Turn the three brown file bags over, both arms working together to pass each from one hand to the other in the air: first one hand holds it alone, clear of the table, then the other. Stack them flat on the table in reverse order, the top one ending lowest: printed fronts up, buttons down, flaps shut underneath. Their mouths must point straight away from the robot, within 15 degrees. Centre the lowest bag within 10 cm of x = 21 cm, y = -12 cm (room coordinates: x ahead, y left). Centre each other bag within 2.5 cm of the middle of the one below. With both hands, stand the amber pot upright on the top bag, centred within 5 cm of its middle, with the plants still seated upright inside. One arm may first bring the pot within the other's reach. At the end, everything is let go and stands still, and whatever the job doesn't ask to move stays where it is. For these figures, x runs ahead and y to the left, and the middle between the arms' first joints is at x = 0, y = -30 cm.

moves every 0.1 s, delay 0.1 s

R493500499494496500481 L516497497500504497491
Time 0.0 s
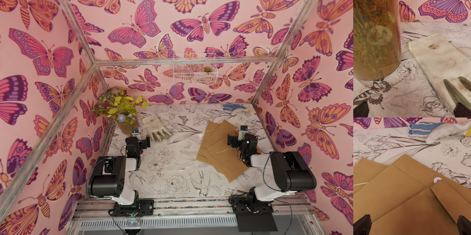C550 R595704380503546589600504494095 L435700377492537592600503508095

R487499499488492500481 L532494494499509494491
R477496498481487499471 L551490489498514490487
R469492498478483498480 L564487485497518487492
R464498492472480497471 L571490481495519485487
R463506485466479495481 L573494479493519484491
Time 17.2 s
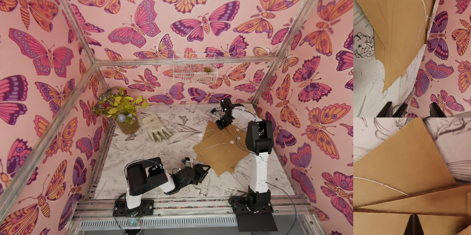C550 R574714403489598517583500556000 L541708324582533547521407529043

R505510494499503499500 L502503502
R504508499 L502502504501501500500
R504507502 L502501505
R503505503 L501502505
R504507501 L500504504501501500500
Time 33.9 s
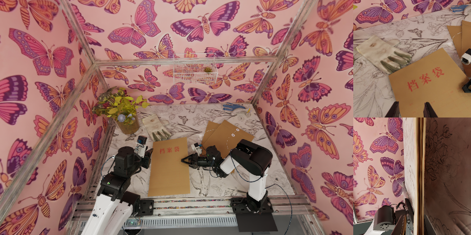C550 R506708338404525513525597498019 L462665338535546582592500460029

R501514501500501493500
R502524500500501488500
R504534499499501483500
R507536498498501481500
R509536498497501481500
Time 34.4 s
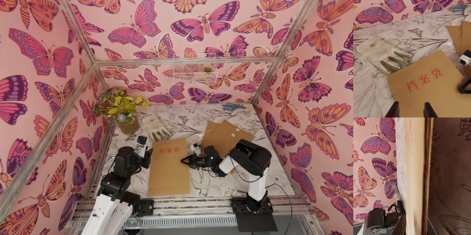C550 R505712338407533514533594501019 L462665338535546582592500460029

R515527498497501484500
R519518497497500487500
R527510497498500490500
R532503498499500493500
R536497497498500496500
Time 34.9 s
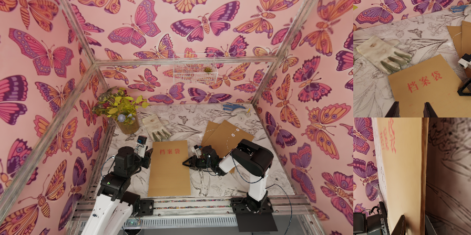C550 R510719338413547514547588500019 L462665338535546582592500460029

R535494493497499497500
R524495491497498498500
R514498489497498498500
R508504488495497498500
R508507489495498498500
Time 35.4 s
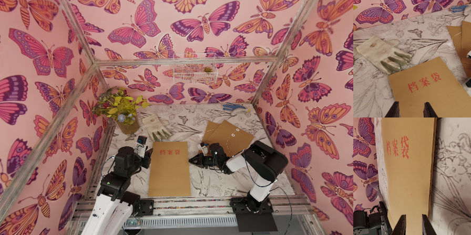C550 R518716340414547517548588501019 L462665338535546582592500460029

R507505490495498498500
R506505491496499498500
R506503493496500498500
R504501496
R502500499
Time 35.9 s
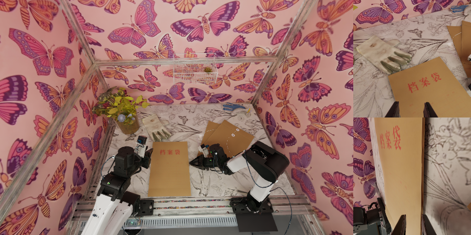C550 R520717338414550513550587499019 L462665338535546582592500460029

hold
hold
hold
hold
R505488502501501498492 L517504497498499494500
R510477504501502496492 L533508494496497488500
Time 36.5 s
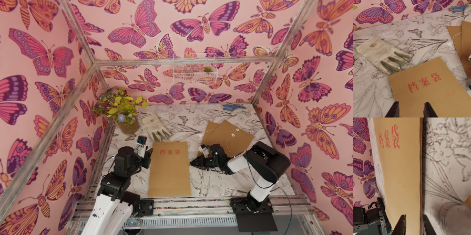C550 R520717337415551513551586498017 L462665338535545582592500461029

R517468508503503493484 L554514491492495481500
R520467511503504490488 L559521492488490476500
R523479518505502483500 L564526494484484472506
R527490521507501477500 L568524495483480468506
R530499530511496469500 L575520495482479464505
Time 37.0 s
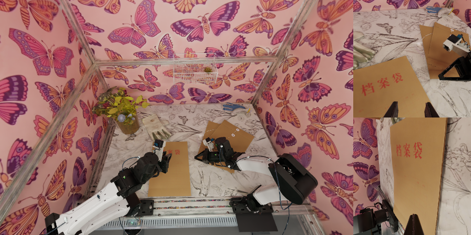C550 R526702342418554520556583503000 L489671332549547574587476457033

R534502536515491463500 L579517494481479460500
R535501544518484459500 L582513493480480458500
R537506546517479456500 L586507492479482456500
R538513540512477456500 L587498492479483454505
R538516535508475458500 L586499491478485455500
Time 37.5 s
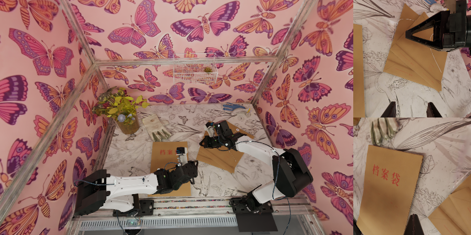C550 R535696362441576528580553527000 L523686327553548570577438484037

R536521530503475461500 L576506490478487460500
R535524529500476464500 L567511490478489464500
R534533527497476467500 L552514492480490469500
R534538526495476469500 L542516493482491473500
R532541524493477472500 L530521496484493477500
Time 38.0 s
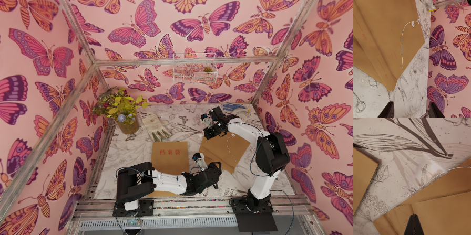C550 R545701379468592521583516553000 L552693325563540567544411512040

R529541522492479475500 L522526499486494480500
R524534515493483481500 L516531504488495483500
R519527509494486485500 L514534507489496484500
R513516502495491490500 L512528507491498486500
R508510500496494493500 L509521508493498488500
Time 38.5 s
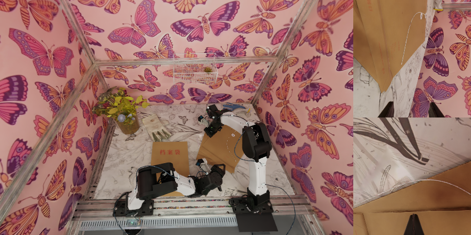C550 R552713388486598512572502569000 L561705325566536566523407528040

R506507499497497495500 L506509504495499491500
R505507498497498495500 L504503499497500494500
R505508498497499496500 L502502497498501497500
R504508498497499496500 L500506497
R503507498497499497500 L499508497
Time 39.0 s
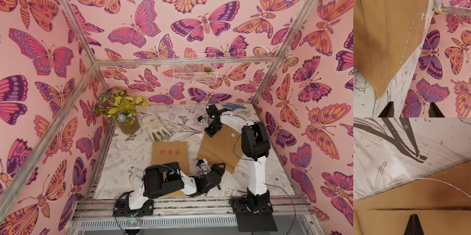C550 R553714388489599511570500572000 L563707328568531566512406531040

R502505499498500498500 L499510497498501502500
R501502499 L498510497498501503500
L498509498499501503500
L498507498
L497507499
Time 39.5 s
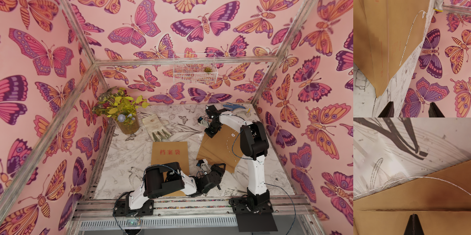C550 R554716388491599509570500572000 L563707327569531566512406532040

L497506499
L498505499
L498504499
L498503499
L498502500
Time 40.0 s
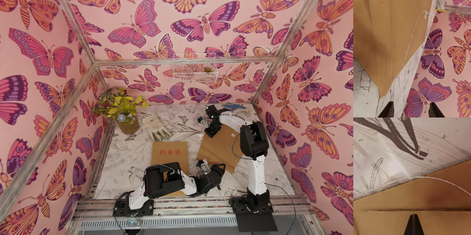C550 R554716388491599509570500572000 L563708327568533565514406533040

L498501500
hold
hold
hold
hold
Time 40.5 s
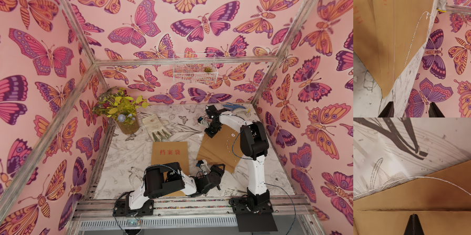C550 R554716388491599509570500572000 L562709327568533565515407533040

hold
R501502499 L501501501
R504505499 L502502501
R505508497500501500500 L503504503
R507511496 L503506504
R506512496 L505505505500501498500
R505511498 L506502506500501497500
R503509499 L506497506500501496500
R503509498 L507496506501501496500
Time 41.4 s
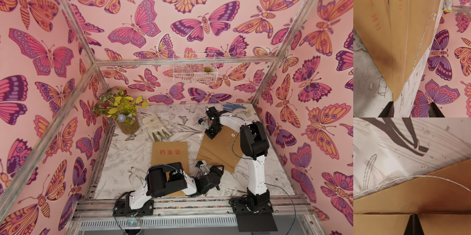C550 R555719387491599508570500571000 L562714327568536564518407533040

R503510497 L508495506501501496500
R504510495 L508496506501501496500
R504509494 L508495506501500496500
R504508495 L508492505501500495500
R504507495 L508490504501500495500
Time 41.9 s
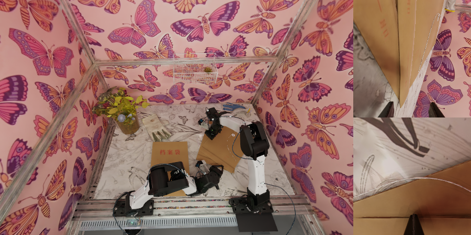C550 R555720387491599509570500571000 L562716328568536563519408533040

R504507494 L508489504501500495500
R504507494 L508489504501500495500
R504507495 L508489505501500496500
R504507495 L507490505501500496500
R504506495 L506491504501500496500
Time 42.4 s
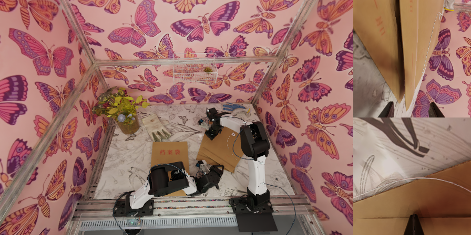C550 R555720387490599511570499571000 L563715328569535563517407533040

R504506495 L503495502
R504506495 L502499500
R504506496 L501500500
R504505496497500498500
R504506496497500498500
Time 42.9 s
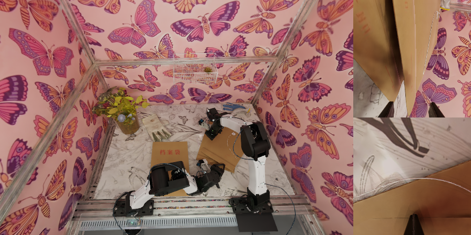C550 R555720387490599511570499571000 L564714329570533564515406532040

R504506496498500498500
R504506496497500498500
R504505496497500498500
R504506496498500498500
R504506496498500498500
R504506496497500498500 L506501505
R504506496497500498500 L511503510
R504506496497500498500 L517507515
R504505496497500498500 L518511518
R504506496497500498500 L515513515499500503500
R504506496497500498500 L512513511499500504500
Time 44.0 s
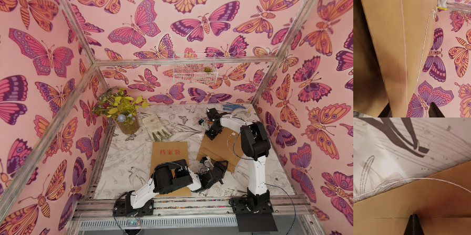C550 R555720387490599511570499571000 L571713335570530564511406531041

R504505496497500498500 L505511505498500504500
R504506496497500498500 L501510501499501504500
R504506496497500498500 L498509499499501504500
R504505496497500498500 L497509499499500504500
R504506496497500498500 L497508500499500503500
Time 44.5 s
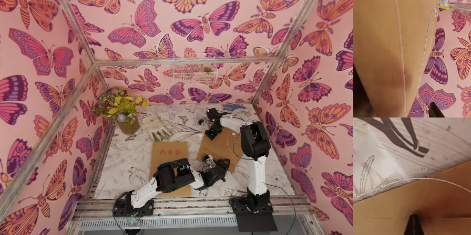C550 R555720387490599511570499571000 L573714337570531564512406532041

R504505496498500498500 L497508500499500503500
R504506496497500498500 L497507500
R504505496497500498500 L498506500
R504506496497500498500 L498504499
R504505496498500498500 L499502499
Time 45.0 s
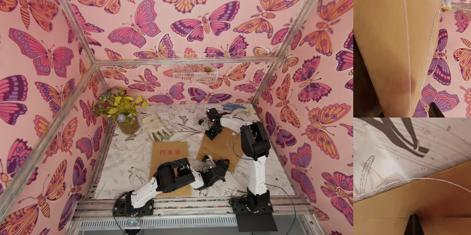C550 R555720387490599511570499571000 L573716337570533564514406532041

R504506496497500498500
R504506496497500498500
R504505496497500498500
R502501500499500500500 L499500500500500500460
R500496505501500502500 L499500500500500500460
R498485512503500504500 L499500500500500500482
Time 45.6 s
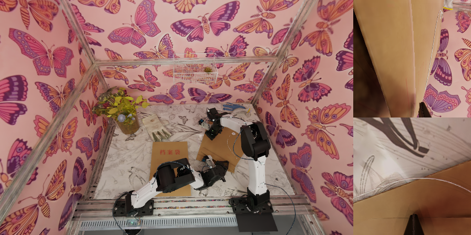C550 R555720387489599511570500571000 L573716337570533564514407533015

R495479516504500505500 L499501499500500501490
R493463520507500506500 L496496499502501501490
R491451521509500508500 L494494498501501500491
R493435510512503512500 L487485497502502497493
R497420501515506516500 L482477496504503496495
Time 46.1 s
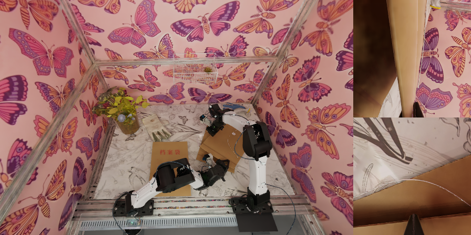C550 R556713391486598515572500570000 L573711338571525566510404525006

R504404488520513520500 L477474496505504496500
R509394481523518524500 L477472496506504496500
R508402478522521526500 L474470500512502500500
R505411481521521527500 L472464504518500504500
R500429483517522528514 L466461510530498514498
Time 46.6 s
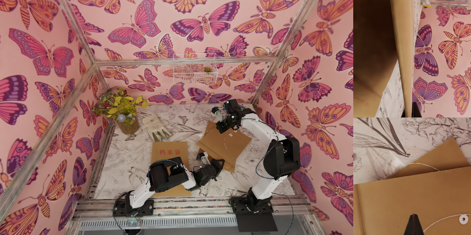C550 R563684382472589536583504555000 L563706336574522564515402516003

R497440484513522530510 L461455515541497521498
R495446485508526534517 L456453520548497527498
R495445486506529539508 L454452522551498530498
R494447486502531542515 L451454522552500534498
R494448485499532544511 L449456521552501537498
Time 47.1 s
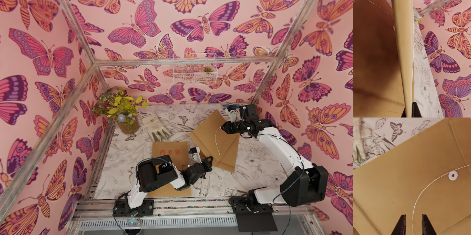C550 R566671372461576553592530525021 L545702342567521571551418475003

R493454487497530542516 L443459521553503542498
R493460487495528539511 L440460520555506546498
R488467487493524534506 L437462520556508550498
R484471487492522530500 L438463519556511553498
R474475487492519528500 L443465517554512553498
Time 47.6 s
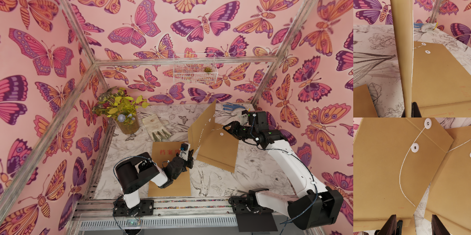C550 R566664364454566560574566484040 L516696352558519579581488443003

R466478485492517525500 L447466515552514553498
R464479487493516523500 L456472511547514549498
R465477491495516521500 L462476508541514545498
R473477496498514517500 L476480503533513535498
R479476499501512514500 L486480500526512526498
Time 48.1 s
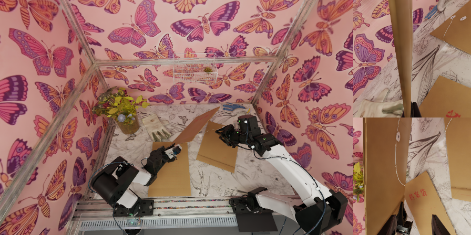C550 R554665357449566555554574460040 L494690359555517582561560447003

R489475503504509510500 L498481497518510514498
R494475505506506508500 L503481497513507506498
R496475506508504506500 L505481497510505500498
R496475505509502505500 L504481498508503498498
R496475505509501505500 L503481499507502496498
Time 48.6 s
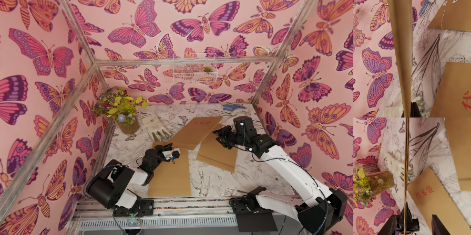C550 R550665355450567555544575450040 L490690358558519579537580454003

R495475504509500505500 L503480500507502495498
R495477504508500504500 L502481500506501495498
R496481503507500503500 L502483500505501496498
R498487503504500502500 L500488501504500497498
R499491502 L500494501
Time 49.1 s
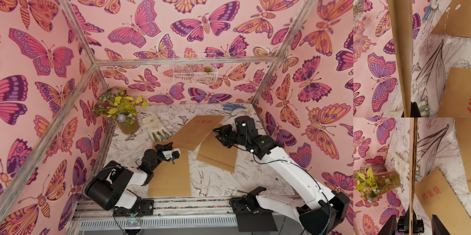C550 R549661356448561559541579454040 L491685358560513579538582457003

R500494501
R500497501 L499503501
L499504500
L499504500
L500504500
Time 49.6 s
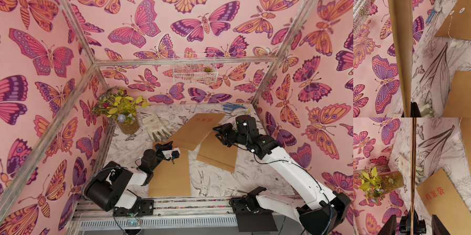C550 R549659356447560561540580456040 L491684358560510579539582459003

L500503500
L500503500
L500503500
L500503500
L500502500
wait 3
R494504508501500501500
R488507517503500503500
R482516526502500503500
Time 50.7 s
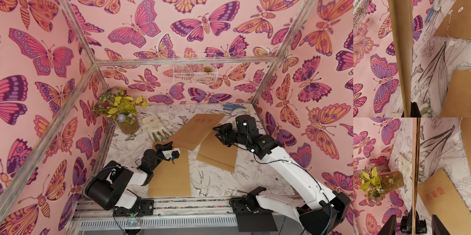C550 R548659357447559561540580456040 L491685358560512579539582458003

R478525529501500503500
R480530522499500502500
R485529515498500501500
R492518508
R496511504499500501500
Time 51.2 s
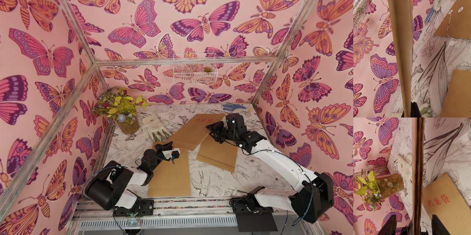C550 R542667366446559560539580455040 L491685358560512579539582458003

R498509500499500500460
R499510499499500500460
R499510499499500500483
R498509499
R498509499
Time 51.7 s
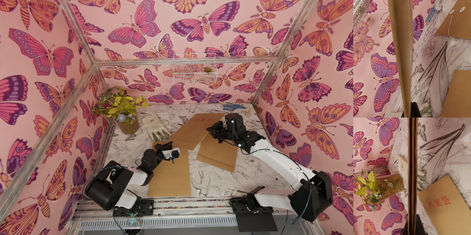C550 R541667366446559560539581456003 L490684358560511580540581458003

R498507499
R498504500 L501498501501500500528
R498502500 L501497501501500500528
L500497501501500500519
L500497501
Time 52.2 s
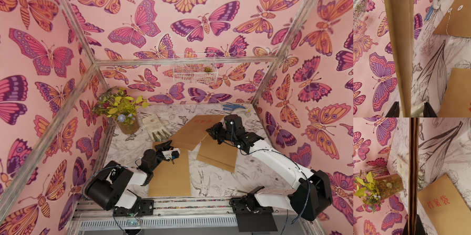C550 R541670366446559560538580454003 L490685358560513579540581458029

L500498501
hold
L495498493498500499500
L490496484495500499500
L481495473490499498500
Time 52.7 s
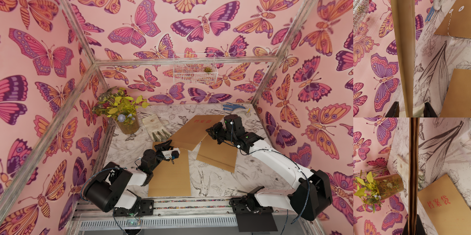C550 R541670366446559560538581454003 L490683357560511580540582459029

L474504465483499498500
R496497498504497501497 L471510468475496496500
R493496496508494502497 L471514473469494493500
R486496487513489506497 L471516477460489488500
R478490480519485511497 L470512478455486482500
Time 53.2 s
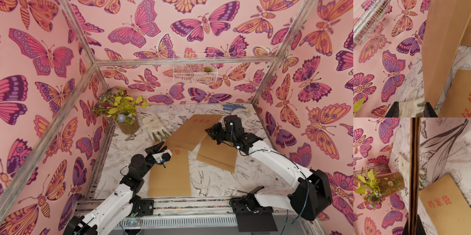C550 R540671366444557560538582458003 L480670347557509582551574456030

R471487473522481515497 L469508478452481477500
R467485471523479517497 L466506478451476473500
R467487472520479517497 L469507480453474472500
R468488473518479517497 L469507482457473472500
R468489476516480516497 L475510485465477477500
